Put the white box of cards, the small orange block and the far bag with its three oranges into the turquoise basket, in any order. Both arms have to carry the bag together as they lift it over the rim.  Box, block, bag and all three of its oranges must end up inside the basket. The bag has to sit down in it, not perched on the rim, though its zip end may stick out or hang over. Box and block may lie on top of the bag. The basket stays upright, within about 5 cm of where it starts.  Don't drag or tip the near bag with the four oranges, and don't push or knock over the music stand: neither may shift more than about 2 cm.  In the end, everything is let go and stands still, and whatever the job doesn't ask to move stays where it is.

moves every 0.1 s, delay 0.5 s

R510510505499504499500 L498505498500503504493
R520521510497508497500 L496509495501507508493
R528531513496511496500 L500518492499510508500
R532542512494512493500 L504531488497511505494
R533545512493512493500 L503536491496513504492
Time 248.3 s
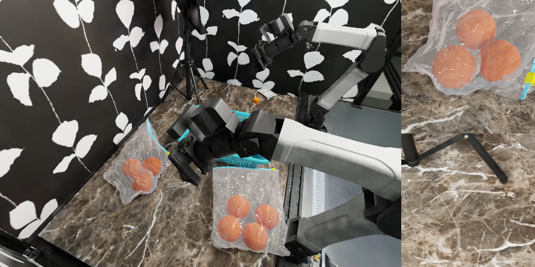C544 R559616477432565534545499590074 L491618337435569532543499590074

R532543512493513493500 L504535492496514504500
R533541511494513494500 L504533492497514505494
R533541510494513494500 L504532493497515506492
R534541510494513494500 L505533494497514505500
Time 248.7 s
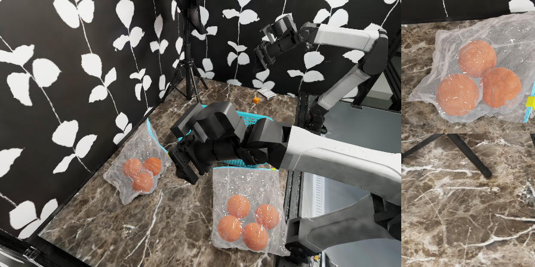C544 R564619480435565539551499586074 L487615337427557537547502589064

R534542511493513494500 L505534495497515505494
R534543511493513494500 L505534494498515506492
R533542509493513494500 L506534494498515505500
R533543507493512494500 L507534496498515505494
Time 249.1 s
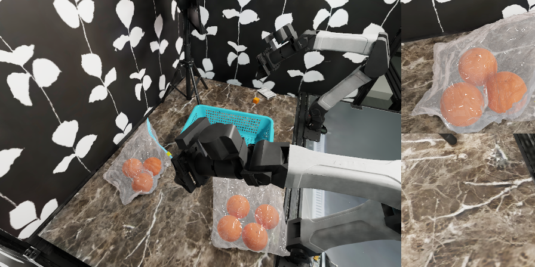C544 R572628484442570542560501580074 L485620334425550543553507584053

R533542507493512494500 L507533497498515506493
R532541506493511494500 L507533497498515505500
R524534501493508495500 L509531499498512501500
R521533499493506494500 L510528502499509497500
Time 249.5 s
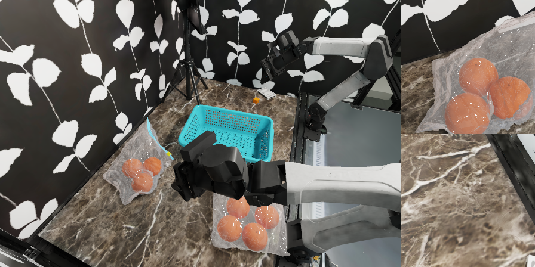C544 R583639490452574548572501570074 L483625331424540552561516577045

R520532499493506494500 L509527503499506495500
R520533498493506494500 L508527501499504494500
R519531497493505495500 L507527499499502493500
R517529496493504495500 L507527499499501493500
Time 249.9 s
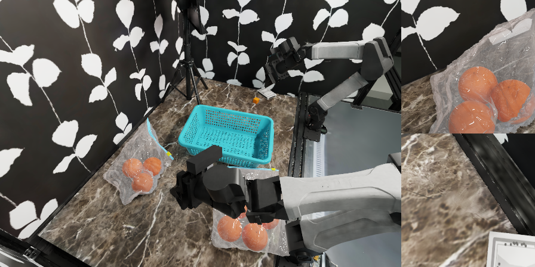C544 R591646494460576551579501561074 L482627329426531559566524571040

R515527495493503495500 L506527499499501493500
R514526494494502495500 L506527498499501493500
R513526494494502495500 L506527498499501493500
R514526494494502495500 L506527499499501493500
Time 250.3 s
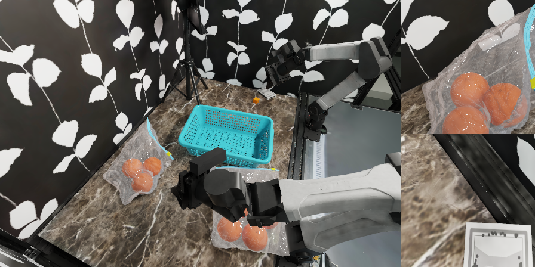C544 R595651497465578552584501555074 L483627330428528564570527566039

R513525493494502495500 L506527499499501493500
R512523492494501495500 L506528498499501493500
R510521491494500496500 L506528498499501493500
R509519491495500496500 L506528498499501493500
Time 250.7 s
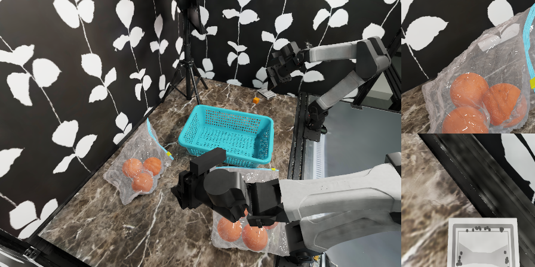C544 R598653498468579552586501552074 L483627330429528564570527566039

R508519491495500496500 L506528498499501493500
R508519491495500496500 L506528498499501493500
R507519490495500496500 L506523499499501494500
R507519490495500496500 L505516499499501496500
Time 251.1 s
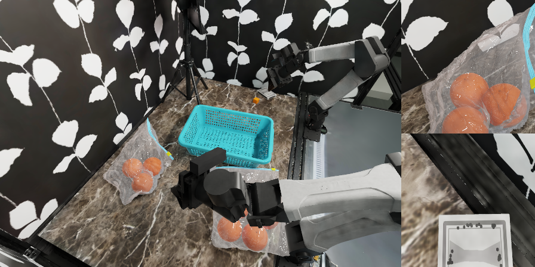C544 R599655499469580552587501549074 L483627330429528564570527566039

R507519490495500496500 L504515499499501496500
R507519490495500496500 L504515499499500496500
R507519490495500496500 L504515499500500495500
R507515492495500497500 L504515499500500495500
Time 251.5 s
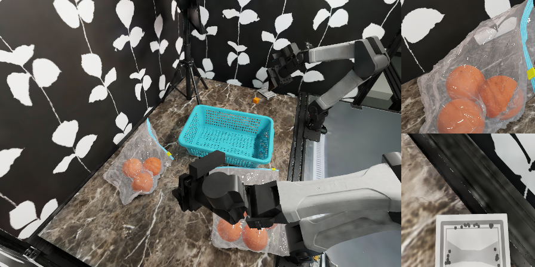C544 R600655499470580552587501549074 L483630329429530564571525566039

R504508496497500498500 L504515499500500495500
R502503499 L504515499500500495500
R502502499 L504515499500500495500
R502502499 L504514499500500496500
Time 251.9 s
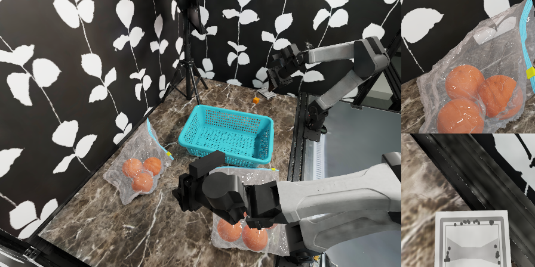C544 R600657498470581551587501549074 L483630329430530564571526566039

R502501499 L504511500500500497500
R502501499 L502505500
R502501499 L501502500
R502501499
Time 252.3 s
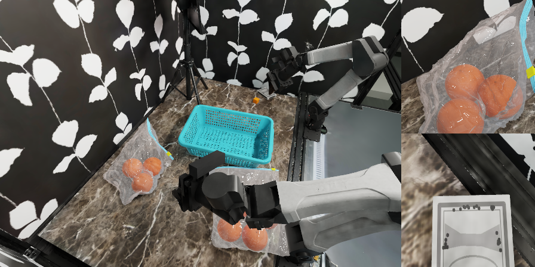C544 R601659497472583549587501549074 L483631329430530564571525566039

R502501499
R502501499
L501502501
hold
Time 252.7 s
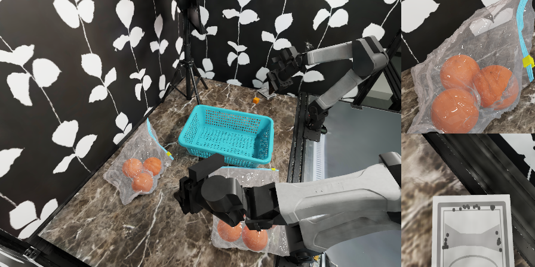C544 R601659497472583549587501549074 L484634329431533564572523566039

hold
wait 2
R492501509504500494500
R484502519507499488500
R479502527511499484500
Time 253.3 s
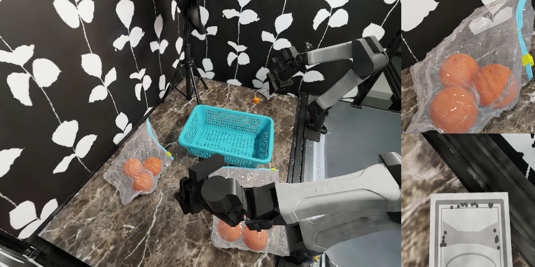C544 R602660497472583548587500549074 L484634329431533564572523566039

R477494536515500485500
R482494535514502490500
R488498530511503493500
R493496521508502496500
R494496517506501498500
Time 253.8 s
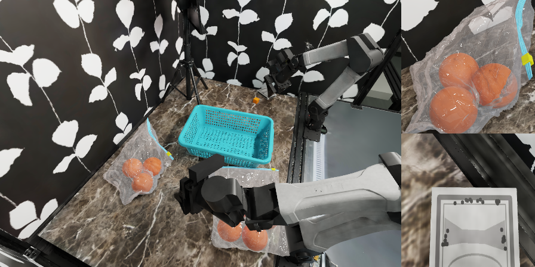C544 R601663497477585547586496551074 L484634329431533564572523566039

R493494517506500500500
R496495517505500501500
R500496515504500500500
R500496512503500500500
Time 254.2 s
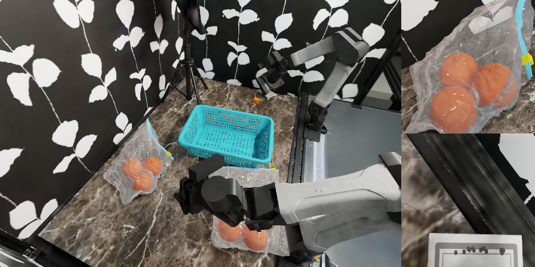C544 R596667505488584554584479551074 L484634329431533564572523566039

R501497511502500502500
R503498511501500503500
R503500511498501508500
R500502506494500512500
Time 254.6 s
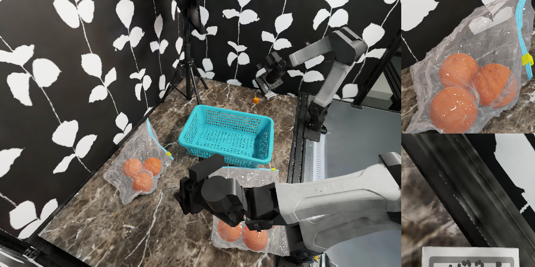C544 R596667507489582556583477551074 L484634329431533564572523566039

R495504503492499516500
R492504501491497518500
R491503499493497514500
R490502497496497509500
